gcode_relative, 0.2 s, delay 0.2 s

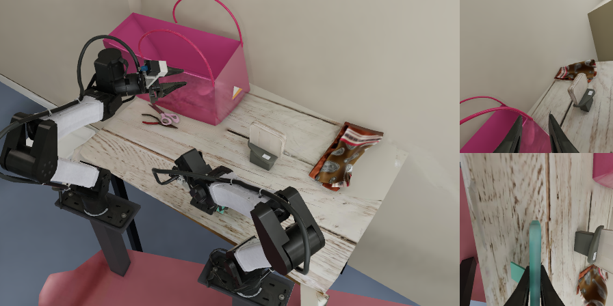R 159 -47 84, 54 22 -81, 84 -7 54, 10. L 311 139 297, 69 -72 -3, -63 -58 -52, 30. Camera -449 -423 1064, 58 31 -75, 48 -88 1

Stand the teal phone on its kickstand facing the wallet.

T1 G91 G1 X-0.2 Y0.4 Z0.1 A0.1 B0.1 C0.0 S0.0
T2 G91 G1 X0.0 Y0.0 Z0.0 A0.0 B0.0 C0.0 S30.0
